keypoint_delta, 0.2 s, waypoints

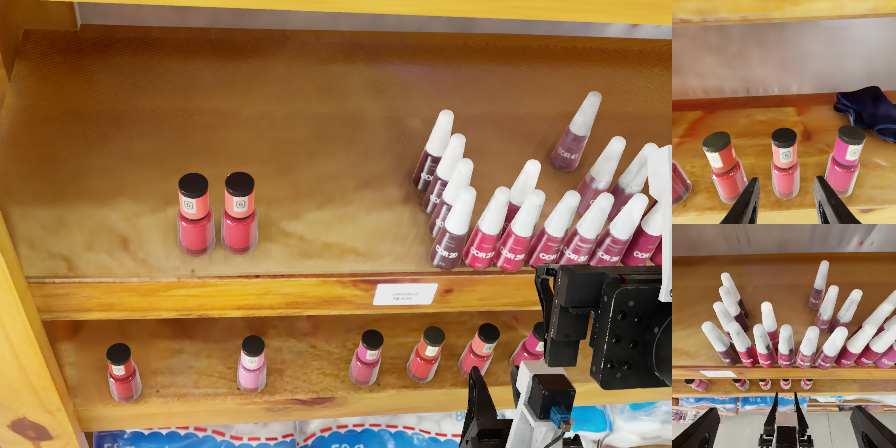R 236 398 301, -10 54 84, 99 1 11, 95. L 231 645 353, -9 7 99, 100 3 8, 40. Camera 704, 9 77 64, 99 -11 0

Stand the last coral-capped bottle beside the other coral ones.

R500500500495500500504500501 L499501501503500501494500499
